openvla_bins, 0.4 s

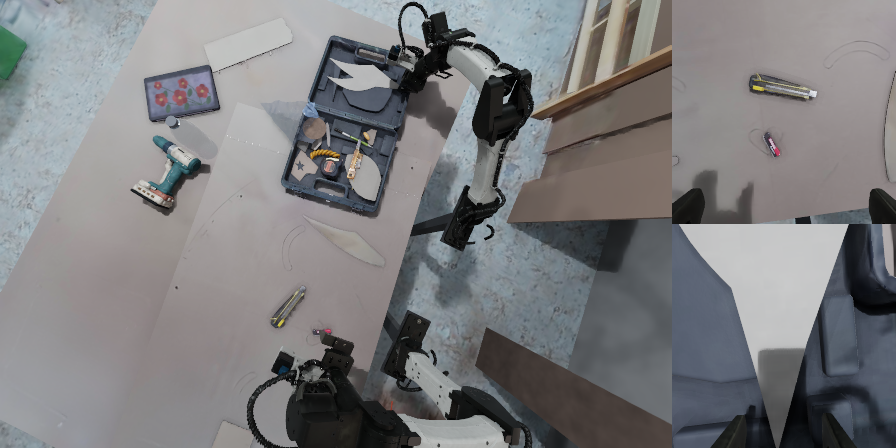R 227 -478 950, -40 -2 92, 37 -92 14, 45. L -48 280 598, -42 -13 90, 45 -89 9, 94. Camera 938, 0 -9 -100

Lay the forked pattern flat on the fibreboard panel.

127 127 135 128 127 128 119 128 128 128 128 128 128 255
